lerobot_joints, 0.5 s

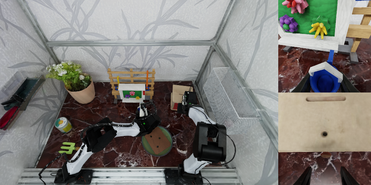R joints -8 93 57 -21 0 1, 398 -364 92, 54 -9 -84, -17 -99 0, 47. L joints -59 135 89 1 -66 -41, 395 -72 84, 94 21 -28, 21 -98 -2, 45. Camera -111 -71 898, 63 1 -78, 0 -100 -1
{"right_j1.pos": -7.6, "right_j2.pos": 93.2, "right_j3.pos": 56.7, "right_j4.pos": -21.2, "right_j5.pos": 0.2, "right_j6.pos": 1.0, "right_grip.pos": 51, "left_j1.pos": -59.3, "left_j2.pos": 134.6, "left_j3.pos": 89.0, "left_j4.pos": 1.0, "left_j5.pos": -66.4, "left_j6.pos": -40.8, "left_grip.pos": 49}

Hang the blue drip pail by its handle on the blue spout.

{"right_j1.pos": -7.6, "right_j2.pos": 93.2, "right_j3.pos": 56.7, "right_j4.pos": -21.2, "right_j5.pos": 0.2, "right_j6.pos": 1.0, "right_grip.pos": 51, "left_j1.pos": -59.0, "left_j2.pos": 135.0, "left_j3.pos": 89.5, "left_j4.pos": 1.2, "left_j5.pos": -64.6, "left_j6.pos": -40.6, "left_grip.pos": 0}
